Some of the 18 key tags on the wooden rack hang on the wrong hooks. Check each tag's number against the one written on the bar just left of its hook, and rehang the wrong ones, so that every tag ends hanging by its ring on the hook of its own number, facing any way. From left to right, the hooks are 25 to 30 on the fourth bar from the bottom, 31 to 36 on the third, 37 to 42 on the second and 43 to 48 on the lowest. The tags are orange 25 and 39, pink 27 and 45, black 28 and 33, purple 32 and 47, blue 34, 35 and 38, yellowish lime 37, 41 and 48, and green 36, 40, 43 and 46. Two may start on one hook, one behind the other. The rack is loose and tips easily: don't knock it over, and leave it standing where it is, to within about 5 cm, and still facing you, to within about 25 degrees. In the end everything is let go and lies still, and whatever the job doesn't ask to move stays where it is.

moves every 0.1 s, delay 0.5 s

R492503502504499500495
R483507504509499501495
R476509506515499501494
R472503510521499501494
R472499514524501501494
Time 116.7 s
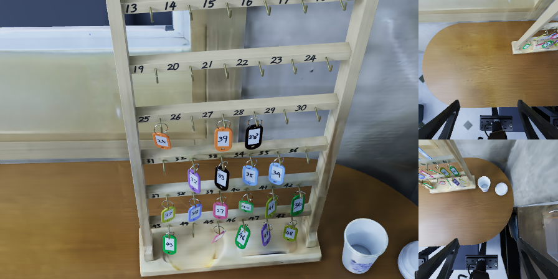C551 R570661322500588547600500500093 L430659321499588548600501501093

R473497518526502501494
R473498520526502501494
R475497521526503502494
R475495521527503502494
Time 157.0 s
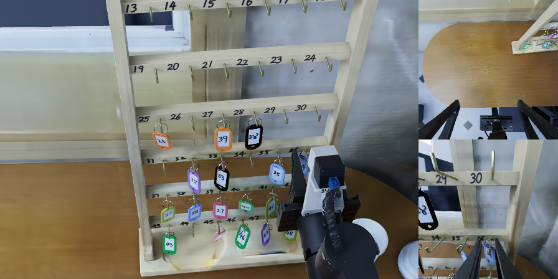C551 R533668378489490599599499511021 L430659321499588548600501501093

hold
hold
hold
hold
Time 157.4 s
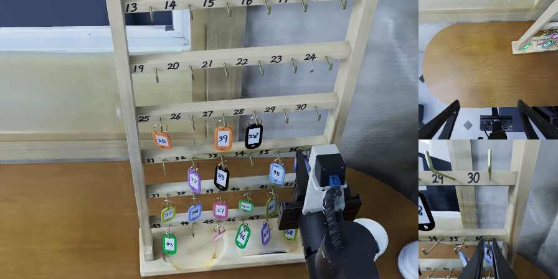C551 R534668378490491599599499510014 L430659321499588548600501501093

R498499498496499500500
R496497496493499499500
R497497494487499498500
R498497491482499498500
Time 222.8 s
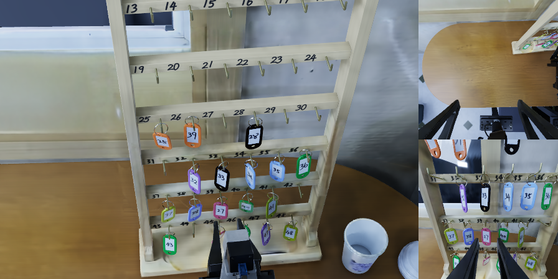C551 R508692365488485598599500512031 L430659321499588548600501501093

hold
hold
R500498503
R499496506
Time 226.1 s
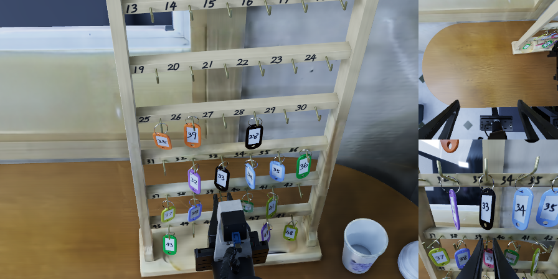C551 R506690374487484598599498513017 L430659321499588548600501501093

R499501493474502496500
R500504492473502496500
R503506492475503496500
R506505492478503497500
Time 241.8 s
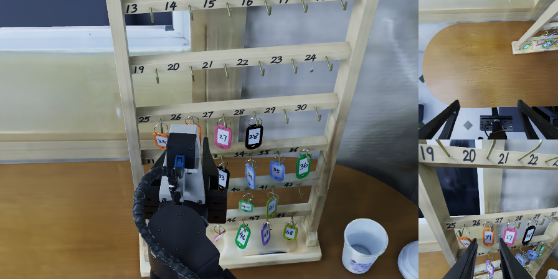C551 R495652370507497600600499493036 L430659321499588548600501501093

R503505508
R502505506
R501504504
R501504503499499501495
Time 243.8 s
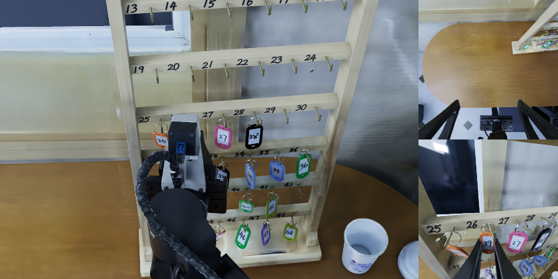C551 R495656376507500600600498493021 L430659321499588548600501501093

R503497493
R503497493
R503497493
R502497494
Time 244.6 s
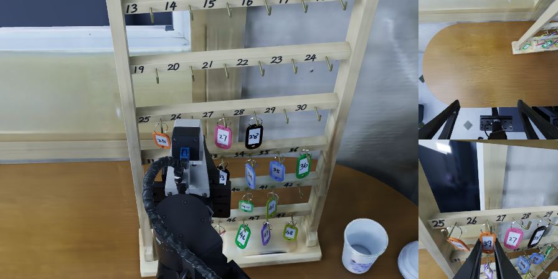C551 R496655374504501600600498496021 L430659321499588548600501501093

R499498499
hold
hold
hold
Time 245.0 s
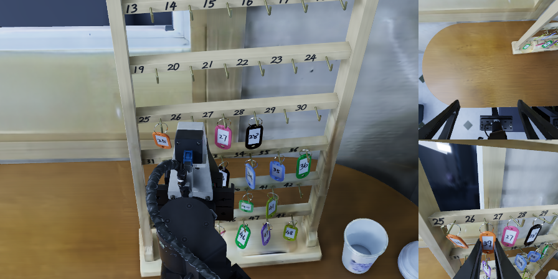C551 R497655373504501600600498496021 L430659321499588548600501501093

R501499500501500501514
R500499500501500501514
R500499500501500501509
hold
hold
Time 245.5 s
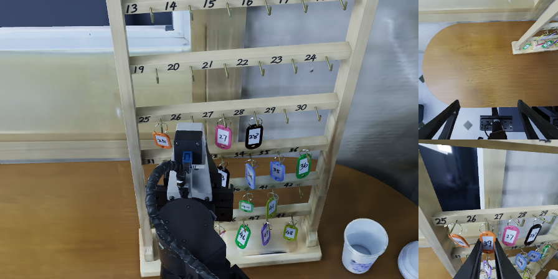C551 R496655372504501600600498496021 L430659321499588548600501501093

hold
R500500495
R500501490
R500500484
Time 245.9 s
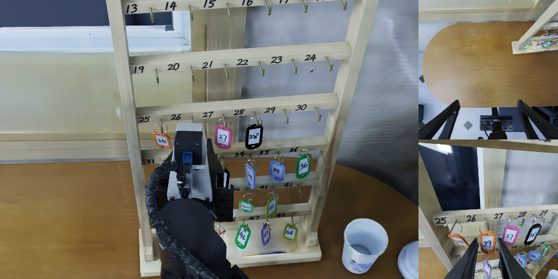C551 R496655372504500600600498496034 L430659321499588548600501501093

R500498481
R502495481504499500500
R504495483508499501500
R506491489514497501500
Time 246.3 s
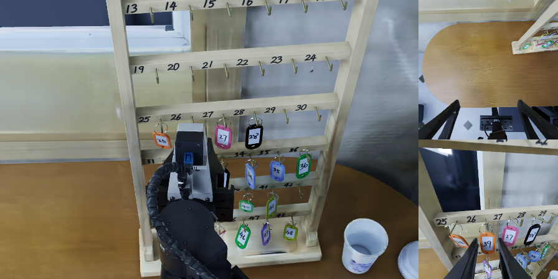C551 R496655372503500600600499497034 L430659321499588548600501501093

R506485493519496500500
R505478497524494501500
R503472499526492501500
R503475504522494501500
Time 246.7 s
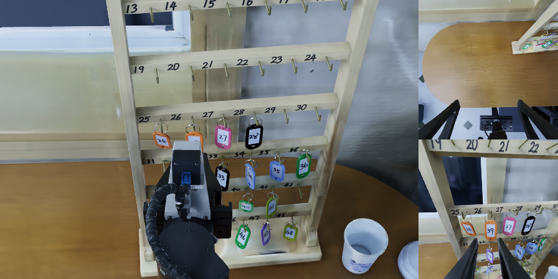C551 R495655365500498600600500500034 L430659321499588548600501501093

R499485507516495499500
R495496507509496497500
R494503506504498496500
R495507507501499496500
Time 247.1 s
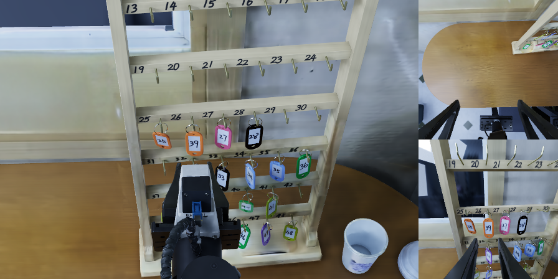C551 R497652362496482598600501505034 L430659321499588548600501501093

R496510507499500495500
R496512508498500495500
R496513509498501495500
R497511508498501496500
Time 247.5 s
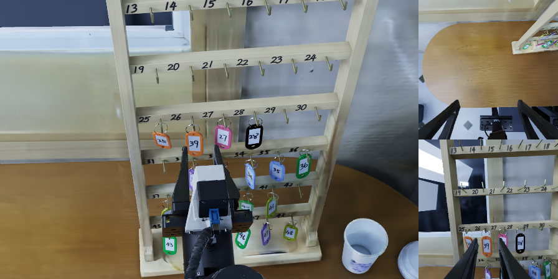C551 R498645362492466594599503510034 L430659321499588548600501501093

R497507505499501497500
R499500502
R500496501
R500496501
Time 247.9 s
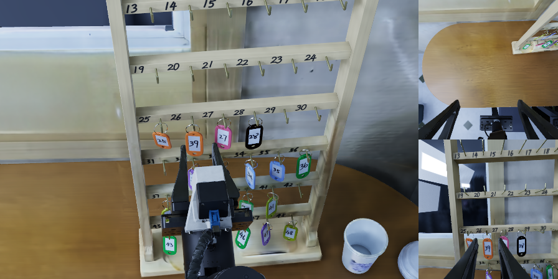C551 R498645362491464593599502511034 L430659321499588548600501501093

R500497500
hold
hold
hold
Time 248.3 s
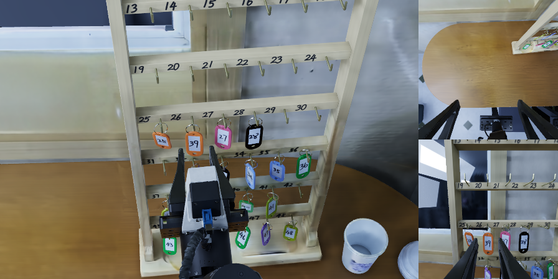C551 R497648364490466594599499510034 L430659321499588548600501501093

R499498503
R498496506
R498496510
R498500513
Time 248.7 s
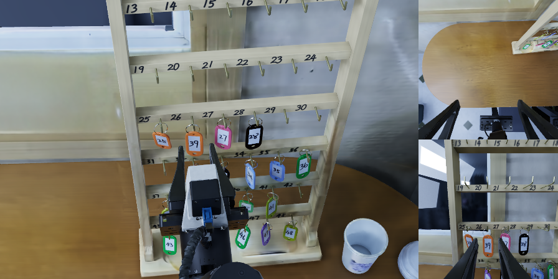C551 R497647364490465593599499510034 L430659321499588548600501501093

R497504514
R496506514
R496505512
R497504511
R497503508
R497504507
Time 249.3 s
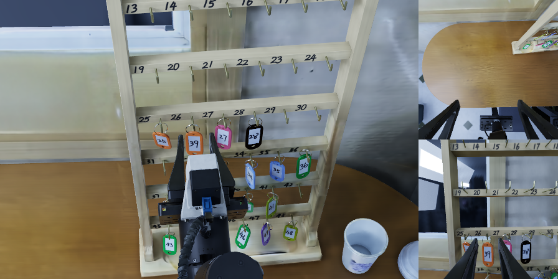C551 R497645367491464593600500509034 L430659321499588548600501501093

R497504504
R498504503
R499503502498499501495
R499503502498499501495
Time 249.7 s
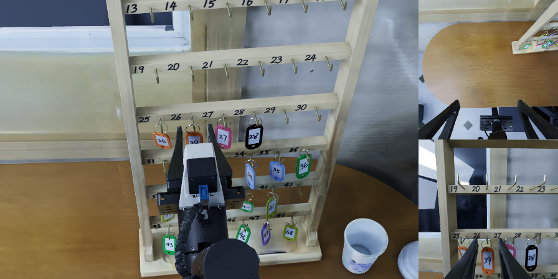C551 R496645370491464593600499509034 L430659321499588548600501501093

R499503502498499501494
R500502502499499501494
R500501501499499500494
R500501500500499500494
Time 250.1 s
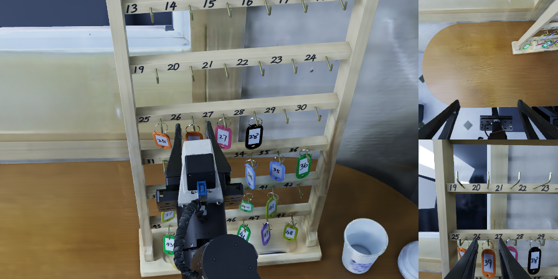C551 R496646371491464593600498509033 L430659321499588548600501501093

R499500500500500500494
R500499499500500500494
R500500499500500500494
R500500499500500500494
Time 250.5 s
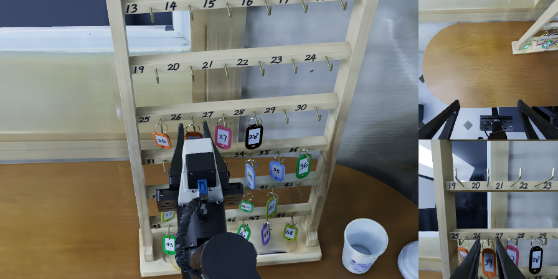C551 R496646372490466593600499510025 L430659321499588548600501501093

R500500499500500500495
R500500499500500500495
R498499498496499499507
R497497497491498499500
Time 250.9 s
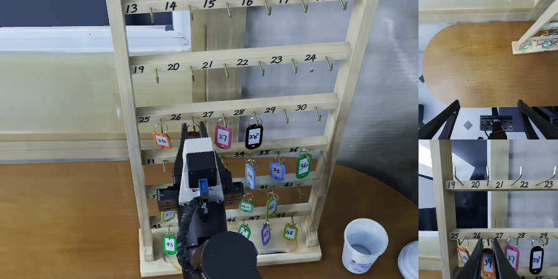C551 R496646372490466594599499510018 L430659321499588548600501501093

R498497497484497498500
R500497497479497497500
R502497497476497497500
R504498497475497497500
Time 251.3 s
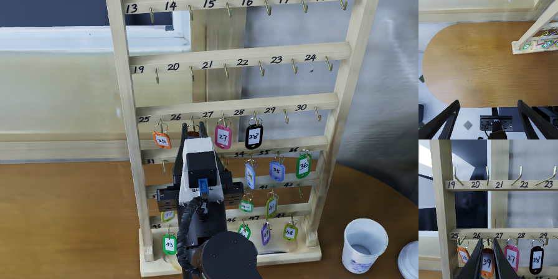C551 R496646372490466594599499510018 L430659321499588548600501501093

R504502496474496496500
R504506495473496495500
R504506494473496496500
R505505494473496496500
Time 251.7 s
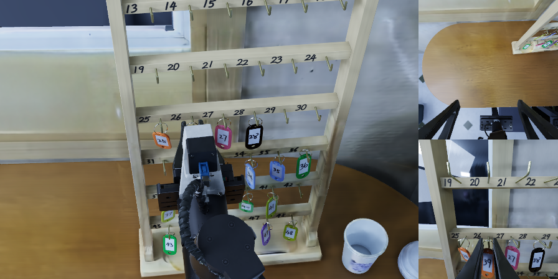C551 R495646372487479597599499513018 L430659321499588548600501501093

R505505493476496497500
R505504494479497497500
R504503496487499499500
R503503498493500499500
